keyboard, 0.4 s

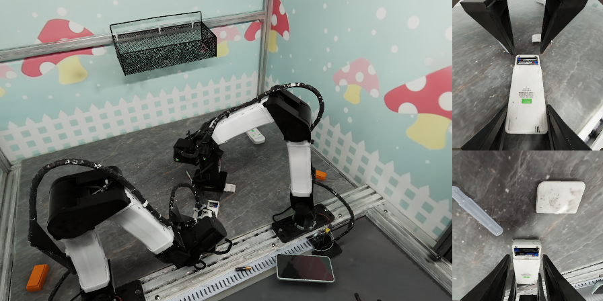R -55 715 648, 1 100 -1, 99 -1 -15, 49. L -73 743 541, 13 58 81, 99 1 -16, 54. Camera 759, -1 63 78, 100 1 0

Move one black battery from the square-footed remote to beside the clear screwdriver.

R> f3 x1 L> x40
